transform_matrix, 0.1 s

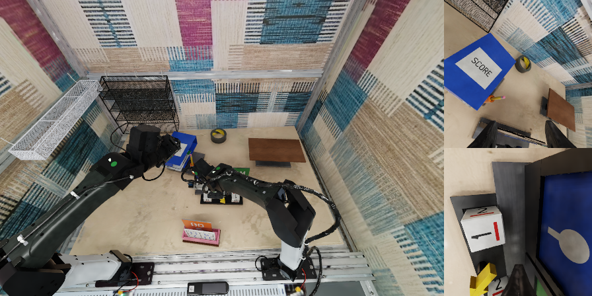R 304 -38 71, 36 1 -93, 93 -7 36, 0. L 363 117 303, 81 -23 -54, 23 -73 64, 53. Camera -66 -59 784, 65 -1 -76, -3 -100 -1
right matrix: 0.063 0.929 0.364 0.304 0.997 -0.072 0.012 -0.038 0.038 0.362 -0.931 0.071; gripper: 0.000
left matrix: 0.546 0.225 0.807 0.363 0.639 -0.735 -0.227 0.117 0.542 0.640 -0.545 0.303; gripper: 0.053

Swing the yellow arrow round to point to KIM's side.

right matrix: 0.053 0.939 0.340 0.300 0.999 -0.047 -0.024 -0.045 -0.007 0.341 -0.940 0.040
left matrix: 0.555 0.228 0.800 0.362 0.639 -0.733 -0.234 0.117 0.533 0.641 -0.552 0.300; gripper: 0.054
